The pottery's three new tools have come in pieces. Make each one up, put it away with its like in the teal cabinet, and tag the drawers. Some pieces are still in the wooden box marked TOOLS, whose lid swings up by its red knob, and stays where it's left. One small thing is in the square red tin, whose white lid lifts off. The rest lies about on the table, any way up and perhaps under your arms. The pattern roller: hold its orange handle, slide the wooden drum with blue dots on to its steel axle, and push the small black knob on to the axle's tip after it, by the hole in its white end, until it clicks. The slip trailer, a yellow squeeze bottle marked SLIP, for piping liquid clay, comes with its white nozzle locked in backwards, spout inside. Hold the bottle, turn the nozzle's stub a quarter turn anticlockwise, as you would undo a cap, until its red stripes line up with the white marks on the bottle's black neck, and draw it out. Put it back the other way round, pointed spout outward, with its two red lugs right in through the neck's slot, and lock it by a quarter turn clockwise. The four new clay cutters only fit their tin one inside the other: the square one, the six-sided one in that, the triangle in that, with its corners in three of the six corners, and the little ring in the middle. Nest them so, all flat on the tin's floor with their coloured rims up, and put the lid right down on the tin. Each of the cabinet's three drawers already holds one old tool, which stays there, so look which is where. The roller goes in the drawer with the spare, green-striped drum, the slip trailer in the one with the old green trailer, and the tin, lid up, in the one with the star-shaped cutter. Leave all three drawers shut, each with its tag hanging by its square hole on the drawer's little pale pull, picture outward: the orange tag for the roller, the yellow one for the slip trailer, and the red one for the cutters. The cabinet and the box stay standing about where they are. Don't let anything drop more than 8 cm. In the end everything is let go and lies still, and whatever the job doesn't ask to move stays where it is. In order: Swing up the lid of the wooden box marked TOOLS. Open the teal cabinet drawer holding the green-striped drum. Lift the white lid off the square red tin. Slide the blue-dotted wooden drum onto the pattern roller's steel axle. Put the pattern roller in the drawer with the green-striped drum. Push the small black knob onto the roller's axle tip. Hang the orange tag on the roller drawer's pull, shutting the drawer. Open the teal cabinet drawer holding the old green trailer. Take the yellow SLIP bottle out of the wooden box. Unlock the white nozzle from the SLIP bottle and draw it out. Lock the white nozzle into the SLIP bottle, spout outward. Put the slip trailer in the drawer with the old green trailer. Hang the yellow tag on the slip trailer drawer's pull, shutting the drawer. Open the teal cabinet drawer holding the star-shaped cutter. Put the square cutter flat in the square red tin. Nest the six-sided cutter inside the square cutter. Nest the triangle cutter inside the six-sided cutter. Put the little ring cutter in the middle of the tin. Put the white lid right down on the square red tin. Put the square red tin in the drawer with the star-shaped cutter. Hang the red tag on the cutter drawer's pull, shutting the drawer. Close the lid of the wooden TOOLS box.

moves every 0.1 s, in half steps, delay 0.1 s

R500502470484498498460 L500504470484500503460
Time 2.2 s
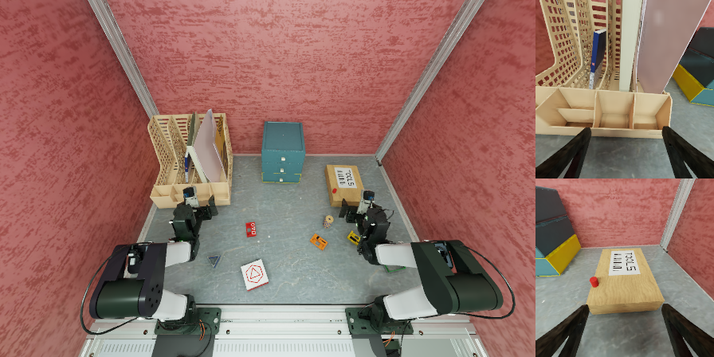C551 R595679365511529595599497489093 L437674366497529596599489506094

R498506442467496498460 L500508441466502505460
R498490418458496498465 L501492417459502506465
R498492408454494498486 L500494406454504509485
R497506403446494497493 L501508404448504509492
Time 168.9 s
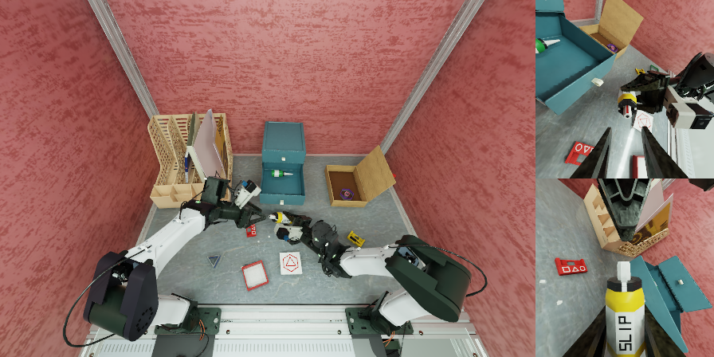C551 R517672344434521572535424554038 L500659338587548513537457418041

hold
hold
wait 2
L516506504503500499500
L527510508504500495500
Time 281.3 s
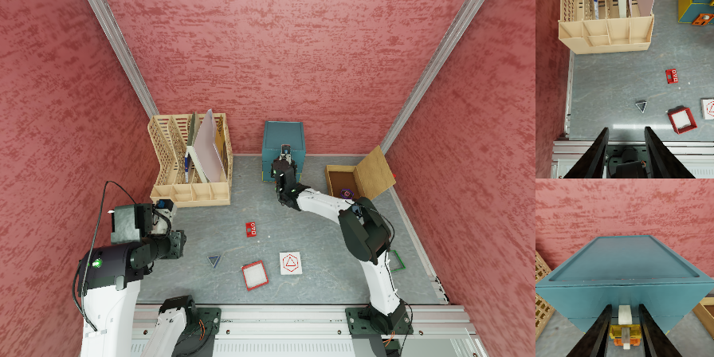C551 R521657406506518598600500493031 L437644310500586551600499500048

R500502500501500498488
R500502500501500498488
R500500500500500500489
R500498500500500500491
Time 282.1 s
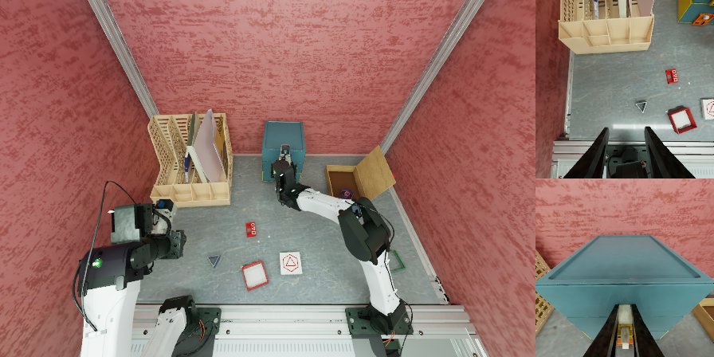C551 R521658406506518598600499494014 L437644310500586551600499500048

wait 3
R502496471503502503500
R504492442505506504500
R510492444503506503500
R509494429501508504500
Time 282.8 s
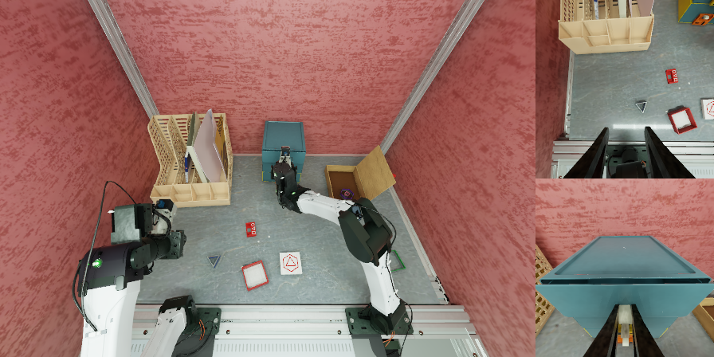C551 R521658403506516599600499494014 L437644310500586551600499500048

R510494421499508504500
R511494417499508504500
R511496410499508504500
R512496409499510504500
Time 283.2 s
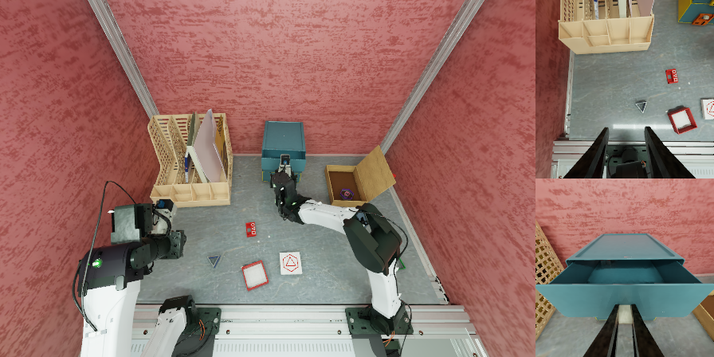C551 R520658392506516599600499494014 L437644310500586551600499500048

R512498415499508504500
R512498415497508501500
R512498421497506501500
R513500424497506501500
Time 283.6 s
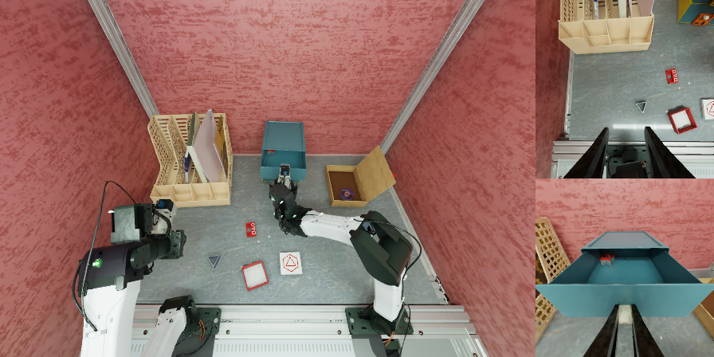C551 R519658380507516599600499493014 L437644310500586551600499500048

R514500439497506501500
R513500447
R513500454
R512500455497504501500
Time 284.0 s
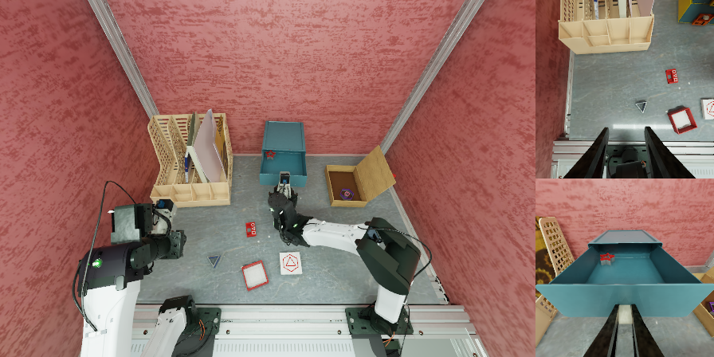C551 R519658372507516599600499493014 L437644310500586551600499500048

R511500459
R511500464496502501500
R511500466
R511500466
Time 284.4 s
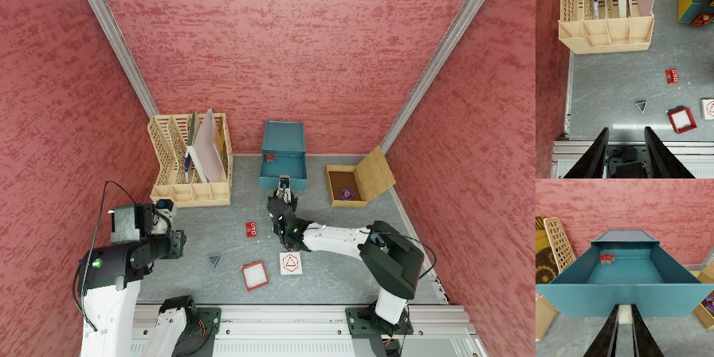C551 R519658368507516599600499493014 L437644310500586551600499500048

R509500465
R509500469
R511500476
R511500481
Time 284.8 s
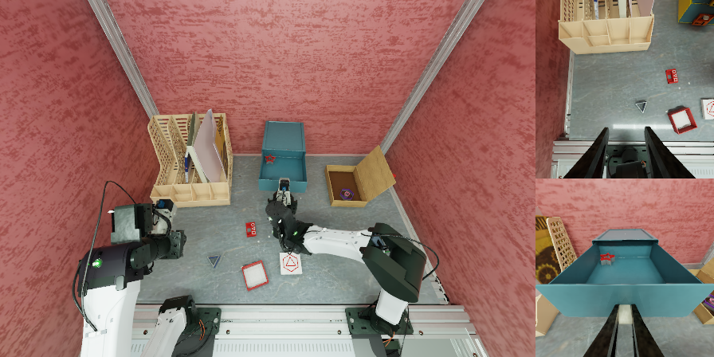C551 R518658366507516598600499493014 L437644310500586551600499500048

R513500483
R513500483
R513500483
R511500487
R511500493
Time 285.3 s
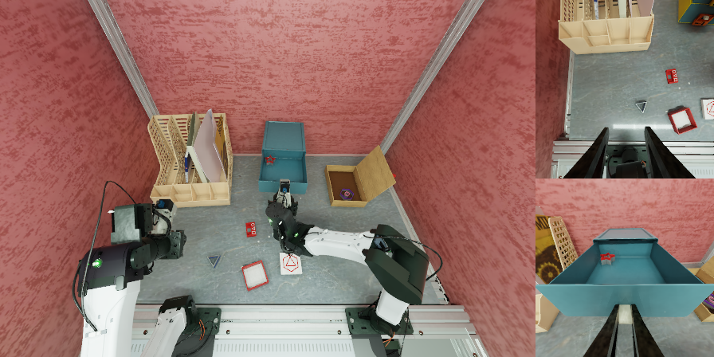C551 R518658364506517598600500494014 L437644310500586551600499500048

R510500497
R508498501
R508500501
R506500502
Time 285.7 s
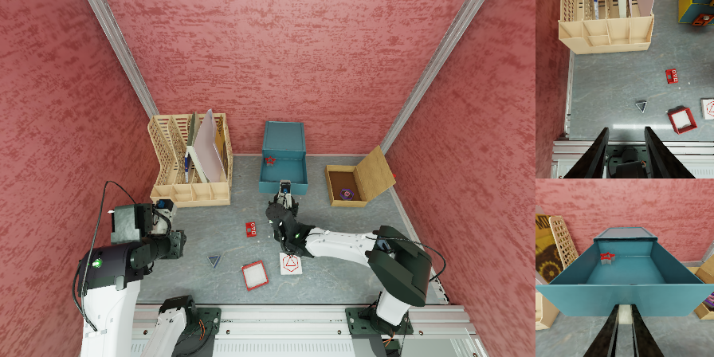C551 R519658363506518598600500494014 L437644310500586551600499500048

R506500502
R504498501
R504498499
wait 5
R503500499501500498520
R502500501501500498520
R497498501502498501514
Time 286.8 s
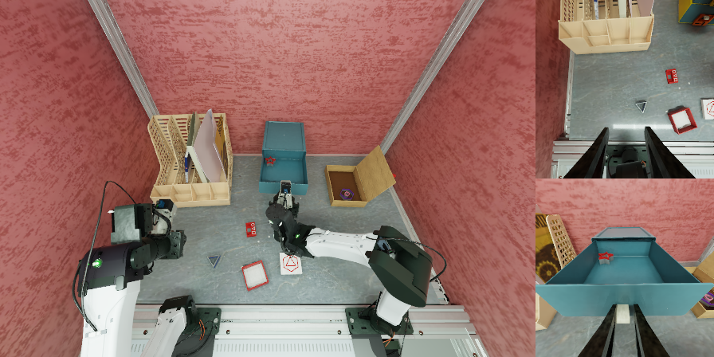C551 R520658363508518598600498492026 L437644310500586551600499500048

R488494504501494504500
R486494503502492505500
R486494503502492505500
R491500473499496502500
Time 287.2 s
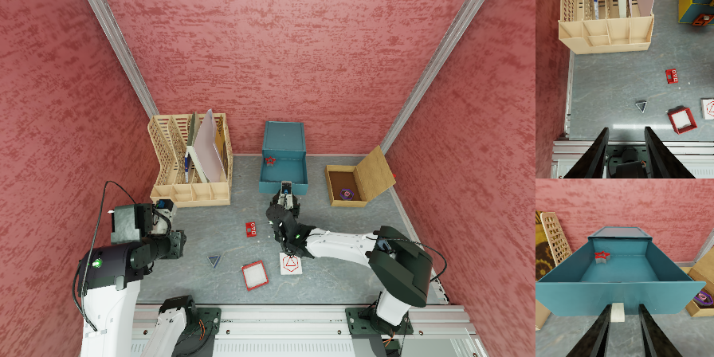C551 R521658362510518598599496491034 L437644310500586551600499500048

R497508444496500499500
R503510446
R522518440488504485500
R548528445482508472500
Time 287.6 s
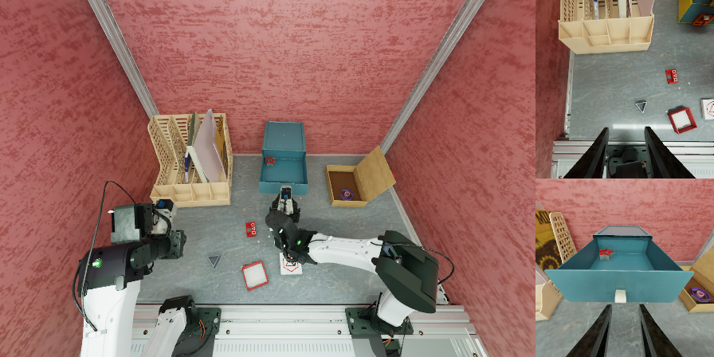C551 R520658357508518598600496493034 L437644310500586551600499500048

R550528457482508472500
R558528459479508469500
R568532461475508463500
R582536456468510459500
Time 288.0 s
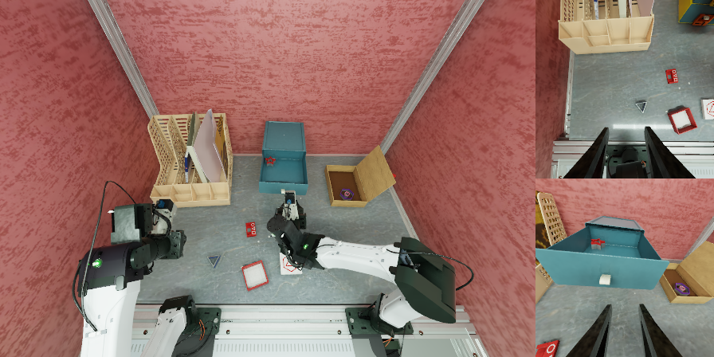C551 R527659351512525596598484492034 L437644310500586551600499500048

R592536453465510457500
R599538451460510458500
R600540449456510458500
R573536463465508468500
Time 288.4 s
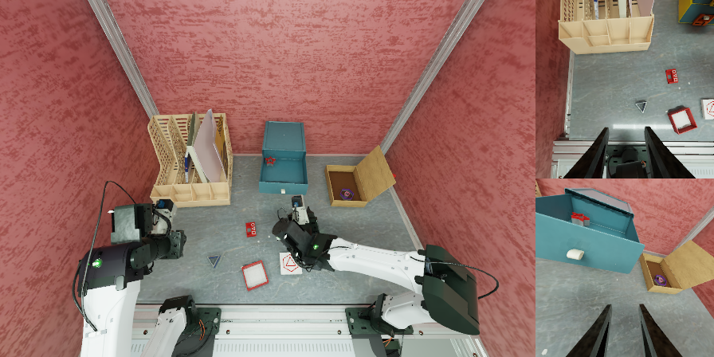C551 R539661344520536591594466493034 L437644310500586551600499500048

R574534461462506469540
R575530459459506472540
R585524454454506475539
R588522451451508478519
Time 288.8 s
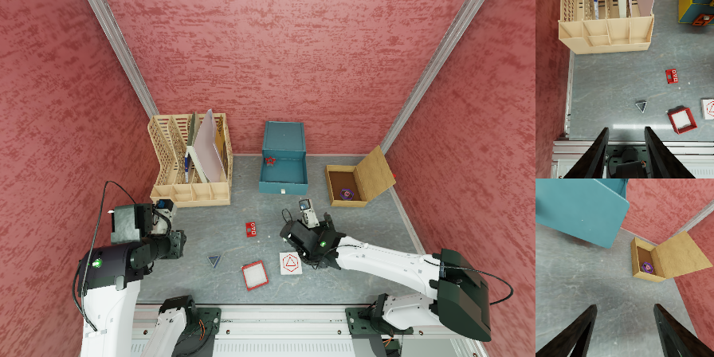C551 R550665339529548583587451497077 L437644310500586551600499500048

R589524449447506481510
R588526447445504482500
R588526445442502485500
R587530442439498486500
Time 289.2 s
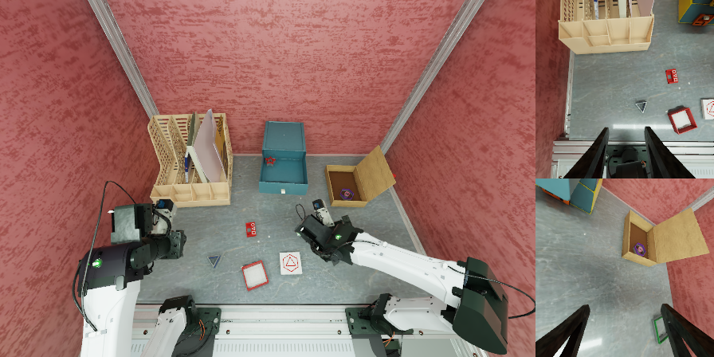C551 R564667333536562569584446505091 L437644310500586551600499500048

R560528452453496489500
R559530449451494493500
R567534446449494494500
R558530453457496495500
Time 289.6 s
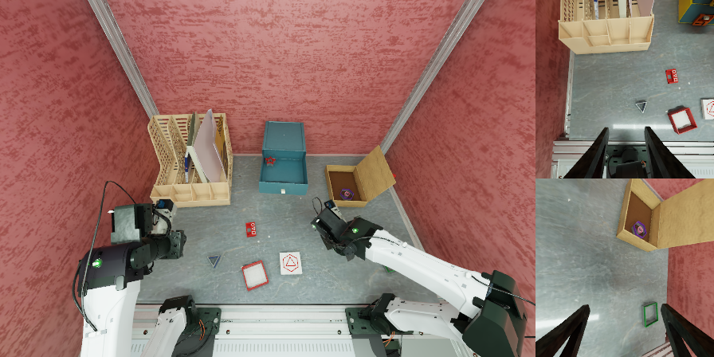C551 R574669329538575555584447515091 L437644310500586551600499500048

R563528451455494501500
R562532448451490506500
R553528453456492503500
R554528452457492508500
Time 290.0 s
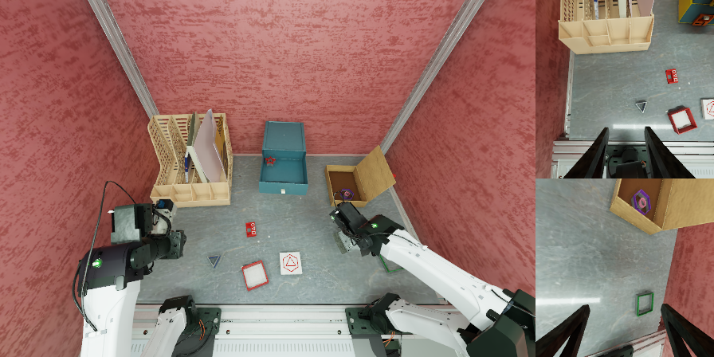C551 R586671324536584541586453521091 L437644310500586551600499500048

R553532449455488513500
R549528452461492513500
R552526451462492518500
R548528450461490524500
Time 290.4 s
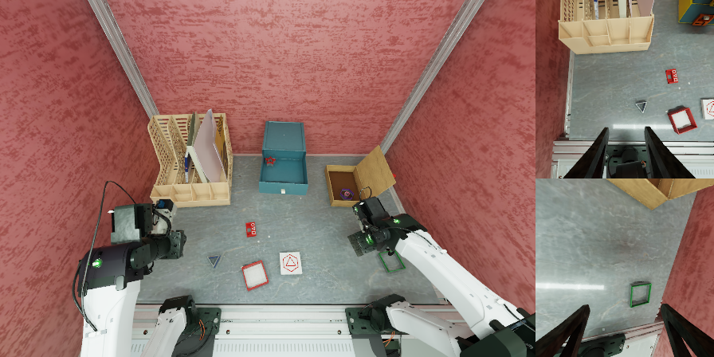C551 R596673320532591528589461525091 L437644310500586551600499500048

R544526454466492522500
R545526453467490526500
R542526454470488529500
R542524456472492530500
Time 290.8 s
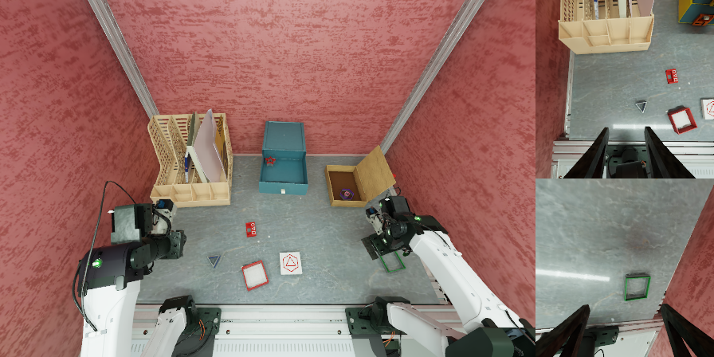C551 R607676315523596517593473526091 L437644310500586551600499500048

R540524459476494530500
R533522467481496529500
R533516474484498526500
R526512482487500523500
